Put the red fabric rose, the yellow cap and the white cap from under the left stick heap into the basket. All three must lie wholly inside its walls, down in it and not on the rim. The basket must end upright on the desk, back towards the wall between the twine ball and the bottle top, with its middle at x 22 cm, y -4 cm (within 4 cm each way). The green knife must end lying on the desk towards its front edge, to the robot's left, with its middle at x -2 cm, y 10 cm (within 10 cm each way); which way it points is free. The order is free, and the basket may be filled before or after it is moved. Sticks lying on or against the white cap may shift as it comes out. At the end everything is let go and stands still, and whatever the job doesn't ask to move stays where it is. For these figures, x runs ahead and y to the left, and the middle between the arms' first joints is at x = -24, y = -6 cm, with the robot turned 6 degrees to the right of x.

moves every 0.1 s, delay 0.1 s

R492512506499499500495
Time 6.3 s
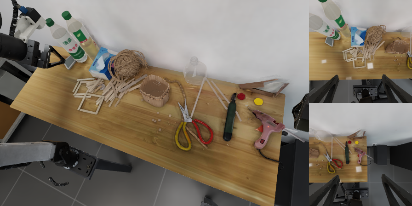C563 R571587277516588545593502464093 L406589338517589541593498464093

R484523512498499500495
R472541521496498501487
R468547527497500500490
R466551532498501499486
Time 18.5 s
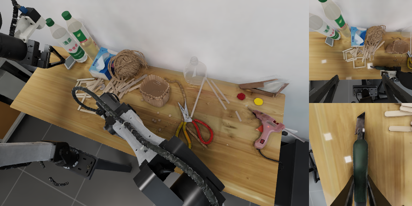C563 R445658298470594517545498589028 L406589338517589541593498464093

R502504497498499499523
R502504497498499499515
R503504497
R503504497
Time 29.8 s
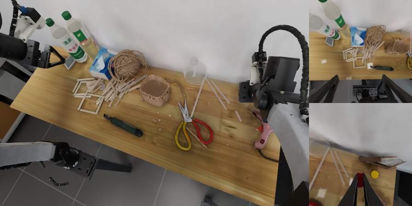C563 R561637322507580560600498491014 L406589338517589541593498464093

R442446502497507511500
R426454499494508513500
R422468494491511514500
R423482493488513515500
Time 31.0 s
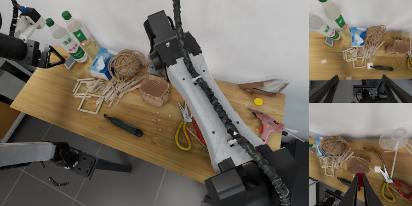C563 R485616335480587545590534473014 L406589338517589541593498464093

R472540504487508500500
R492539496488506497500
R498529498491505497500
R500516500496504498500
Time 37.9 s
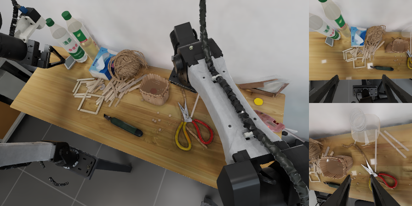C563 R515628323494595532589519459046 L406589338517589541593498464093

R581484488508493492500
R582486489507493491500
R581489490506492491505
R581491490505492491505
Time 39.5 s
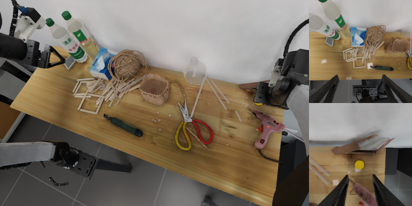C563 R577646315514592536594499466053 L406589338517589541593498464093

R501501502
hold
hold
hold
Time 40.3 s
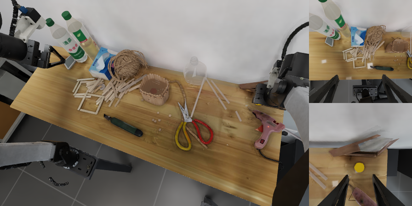C563 R577653315514592536594499466053 L406589338517589541593498464093

R502521507
R502513508504499499500
R502509507503499499500
R501509506
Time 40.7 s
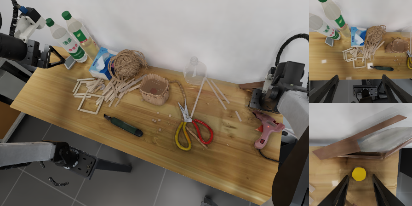C563 R578659316514592536594499466053 L406589338517589541593498464093

R500510503
R500512500
R499513497
R498514496
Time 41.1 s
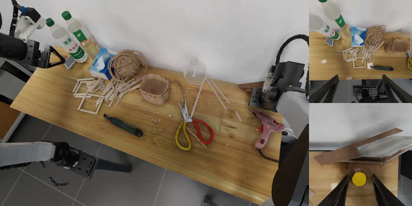C563 R579659319515590540594499466053 L406589338517589541593498464093

R497514494497499502500
R497514493497499502500
R496514492496499502495
R496515492496499502495
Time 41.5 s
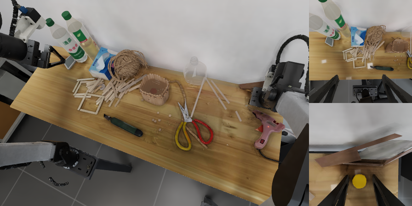C563 R579659320515590542594500466052 L406589338517589541593498464093

R496514491495499502490
R497514490495500502490
R497514490495500501490
R497514490495500501490
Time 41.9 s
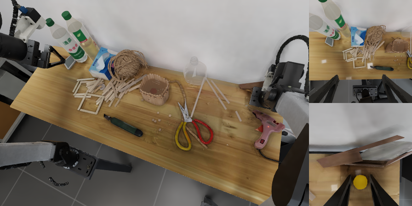C563 R578659320515589542594500467039 L406589338517589541593498464093

R497514489494500502490
R497514488494500502490
R497514488494500502490
R496514488494500502490
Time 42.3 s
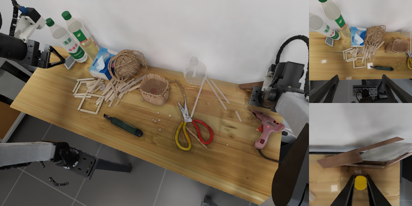C563 R578659320515589543594500467028 L406589338517589541593498464093

R496514488494500502490
R496514488494500502495
R496515487493500502490
R495516484492500502490
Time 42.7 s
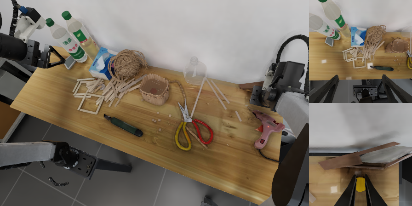C563 R579658321515588544594500467020 L406589338517589541593498464093

R495515485493500502490
R496514486493500502493
R497514486493500502495
R498514485493501501495
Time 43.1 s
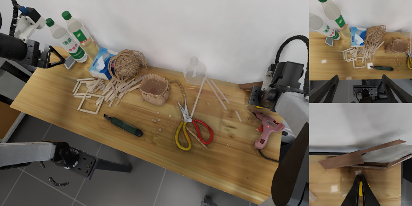C563 R578659321514589544595501468004 L406589338517589541593498464093

R498514485493501501500
R499514485493501501500
R499514485492501501500
R499514485492501501500
R499501484495501499500
R499487484499501498500
R498469482503501496500
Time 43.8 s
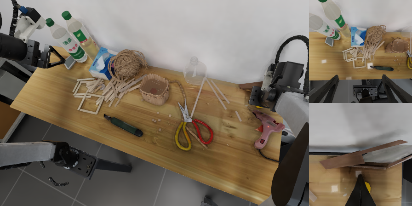C563 R578659320514589544595501467000 L406589338517589541593498464093

R498450485508501495500
R501434493513501493500
R504423501518501492500
R504435502516500493500
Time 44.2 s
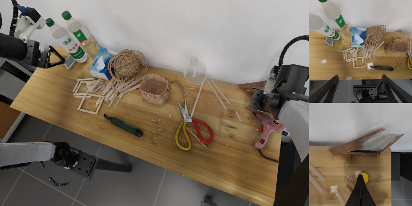C563 R576649315517587547594500467000 L406589338517589541593498464093

R503451501512500494500
R503486500504500498500
R503512499497501501500
R503514499497501501500
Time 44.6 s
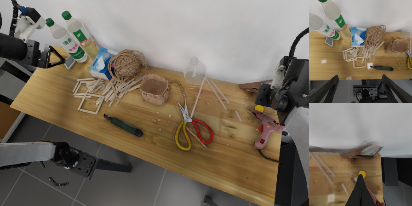C563 R576638315520581555594499467000 L406589338517589541593498464093

R503509500
R503497501
R504490503503501498500
R504490504503501498500
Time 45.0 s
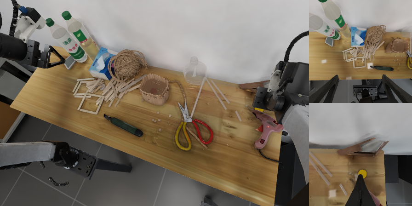C563 R576644314518584550594499467000 L406589338517589541593498464093

R504490504503500498500
R504490504503500499500
R504490504503500499500
R504490504503500499500
R504489505504500498500
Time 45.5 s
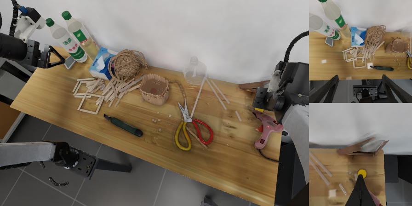C563 R576644314518585550594499467000 L406589338517589541593498464093

R504489505504500498500
R504489505504500498500
R504489505504500499500
R504491502498502501513
R504493499493503503513
R504496496486505506531
R503500490480507509522
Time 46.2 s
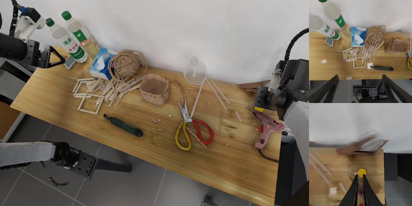C563 R576643314517587546594499467018 L406589338517589541593498464093

R501504486478508510524
R500506482478508510514
R498510481483506507508
R498513482487504505500
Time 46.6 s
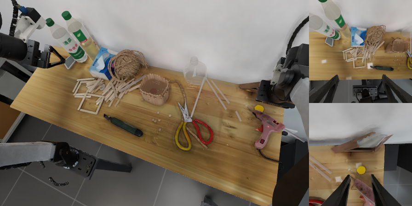C563 R577645313511596528593500462047 L406589338517589541593498464093

R499512486491503504500
R501510492494503502500
R502506496496503501500
R503503499498502501500
